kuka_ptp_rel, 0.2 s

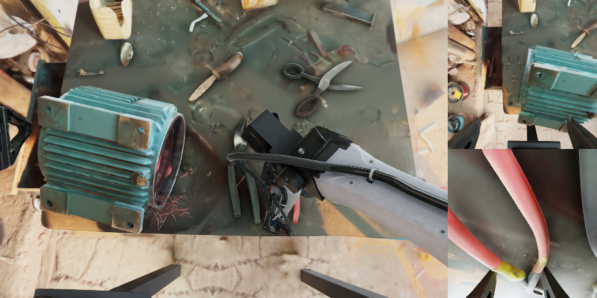R joints 45 116 78 -49 10 -116, 289 -61 17, 16 -7 -99, 33 94 -1, 47. L joints 12 78 98 -84 5 12, 278 354 306, 46 1 -89, -1 -100 -2, 92. Camera 155 52 658, 28 3 -96, 2 -100 -2

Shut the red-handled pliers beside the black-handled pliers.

R: PTP_REL {A1 0.09, A2 -0.29, A3 -0.05, A4 0.27, A5 0.24, A6 0.00}
R: GRIP(9.5)
